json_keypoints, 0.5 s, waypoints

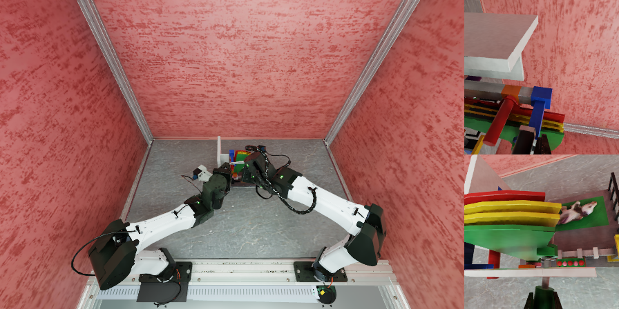R 329 -20 242, 70 26 -67, 3 -94 -33, 16. L 338 69 271, 96 -22 -14, 13 -3 99, 0. Camera -126 56 892, 64 -1 -77, 0 -100 1
{"right": {"points": [245.7, -51.4, 322.2, 328.5, -3.1, 247.8, 329.7, -37.1, 235.9]}, "left": {"points": [221.9, 95.6, 287.6, 339.0, 68.4, 281.0, 336.3, 69.0, 261.2]}}

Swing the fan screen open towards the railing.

{"right": {"points": [244.7, -62.7, 317.4, 328.6, -19.9, 242.5, 329.5, -38.6, 235.4]}, "left": {"points": [221.8, 95.3, 287.6, 339.0, 68.4, 281.0, 336.3, 69.0, 261.2]}}
